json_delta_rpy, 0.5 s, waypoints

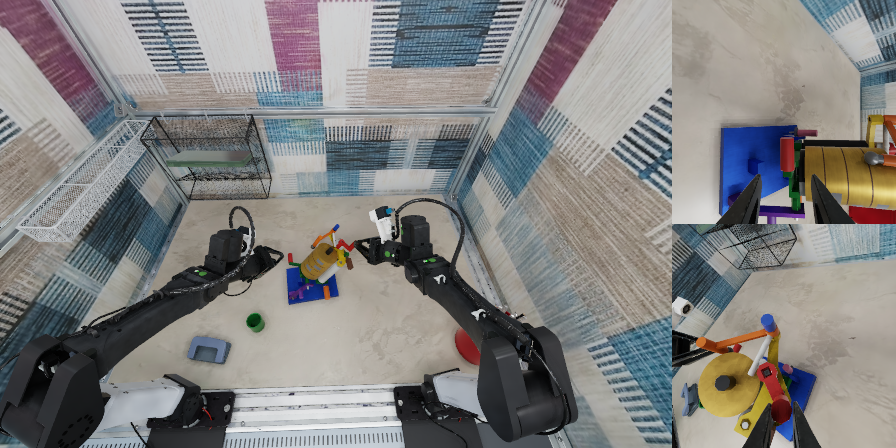R 363 -130 191, 54 73 -42, 51 -68 -53, 14. L 347 110 149, 57 -54 -62, 9 -70 70, 36. Camera -45 -60 794, 62 -1 -78, -3 -100 -1

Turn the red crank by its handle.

{"right": {"position": {"x": -7.5, "y": -7.7, "z": 3.8}, "rotation": {"roll": 0.2, "pitch": -0.3, "yaw": 0.3}, "grip": 0.40}, "left": {"position": {"x": -0.7, "y": 0.3, "z": -0.9}, "rotation": {"roll": 0.5, "pitch": 0.5, "yaw": 0.3}, "grip": 0.40}}
